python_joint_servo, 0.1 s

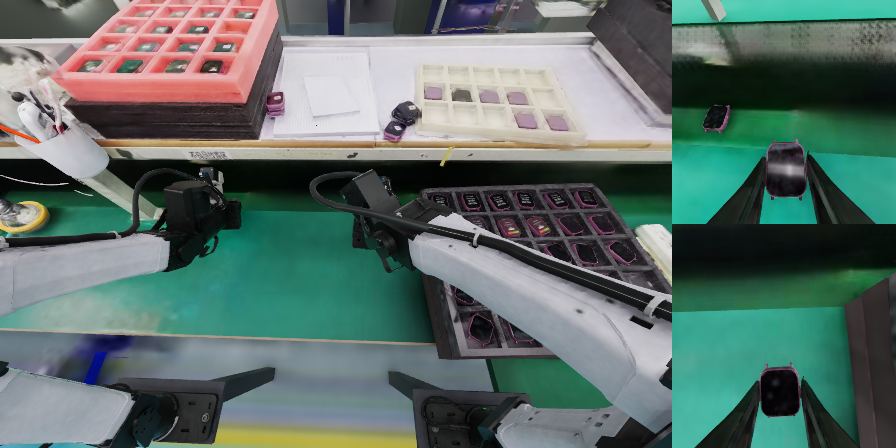R joints 34 102 69 -34 17 34, 361 -110 85, 47 -2 -88, -4 -100 0, 39. L joints -8 104 46 18 -9 -7, 450 268 51, 78 7 -63, 7 -100 -2, 39. Camera 119 -40 565, 48 3 -88, 3 -100 -2
right.servo_j([0.600, 1.777, 1.202, -0.597, 0.295, 0.586])
right.gripper.move(0.039)
left.servo_j([-0.136, 1.820, 0.804, 0.319, -0.162, -0.116])
left.gripper.move(0.039)

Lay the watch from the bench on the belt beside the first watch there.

right.servo_j([0.661, 1.911, 1.269, -0.554, 0.356, 0.678])
right.gripper.move(0.034)
left.servo_j([-0.057, 1.955, 0.892, 0.339, -0.046, -0.036])
left.gripper.move(0.034)
